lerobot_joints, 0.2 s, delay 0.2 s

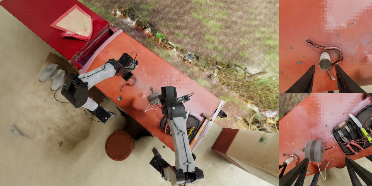R joints 44 109 104 -71 14 72, 324 -52 179, 34 -1 -94, -47 -87 -16, 92. L joints -2 93 61 -42 2 8, 342 293 73, 28 -5 -96, -17 -99 0, 51. Camera 124 16 894, 19 15 -97, 63 -78 0
{"right_j1.pos": 44.4, "right_j2.pos": 108.7, "right_j3.pos": 103.7, "right_j4.pos": -70.9, "right_j5.pos": 14.1, "right_j6.pos": 72.2, "right_grip.pos": 100, "left_j1.pos": -1.8, "left_j2.pos": 93.2, "left_j3.pos": 61.3, "left_j4.pos": -41.9, "left_j5.pos": 2.2, "left_j6.pos": 7.7, "left_grip.pos": 56}

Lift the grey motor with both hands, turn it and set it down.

{"right_j1.pos": 46.2, "right_j2.pos": 111.1, "right_j3.pos": 106.0, "right_j4.pos": -70.8, "right_j5.pos": 14.2, "right_j6.pos": 74.6, "right_grip.pos": 100, "left_j1.pos": -1.8, "left_j2.pos": 93.1, "left_j3.pos": 67.6, "left_j4.pos": -47.7, "left_j5.pos": 12.1, "left_j6.pos": -8.6, "left_grip.pos": 56}
